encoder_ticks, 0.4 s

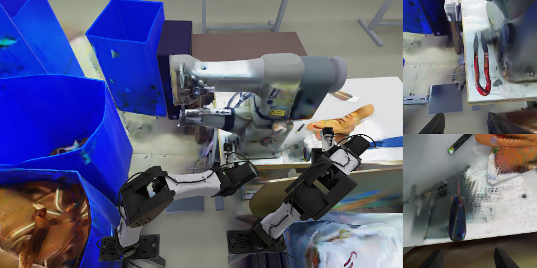R joints -55 99 67 -28 -23 -44, 297 -526 87, 58 -13 -80, -12 -99 7, 51. L joints -68 111 74 -23 -43 -51, 277 -134 82, 77 -7 -63, -10 -100 -1, 44. Camera -121 -22 891, 56 -3 -83, -5 -100 0
1425,3178,2805,1732,1786,1551,51,1277,3314,2886,1783,1560,1468,44

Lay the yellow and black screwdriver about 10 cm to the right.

1431,3185,2804,1694,1775,1567,51,1277,3314,2886,1783,1560,1468,44
